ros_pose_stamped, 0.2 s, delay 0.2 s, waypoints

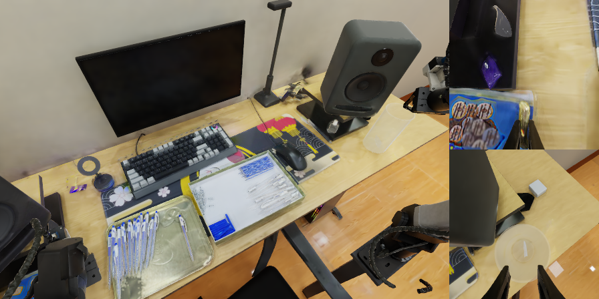R 250 -666 212, 55 -39 -74, -58 -82 0, 32. L 349 337 33, 66 20 -73, 8 -98 -20, 11. Camera 53 77 644, 56 -30 -77, -48 -88 0
right_pose: {position: {x: 0.2499, y: -0.6657, z: 0.2124}, orientation: {x: 0.890, y: -0.282, z: 0.342, w: 0.111}}
right_gripper: {position: 0.0316}
left_pose: {position: {x: 0.3490, y: 0.3366, z: 0.0330}, orientation: {x: -0.929, y: 0.001, z: -0.354, w: 0.110}}
left_gripper: {position: 0.0106}

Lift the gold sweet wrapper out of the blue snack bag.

right_pose: {position: {x: 0.2499, y: -0.6657, z: 0.2125}, orientation: {x: 0.889, y: -0.284, z: 0.342, w: 0.111}}
right_gripper: {position: 0.0324}
left_pose: {position: {x: 0.3556, y: 0.3357, z: 0.0419}, orientation: {x: -0.922, y: -0.003, z: -0.371, w: 0.109}}
left_gripper: {position: 0.0075}
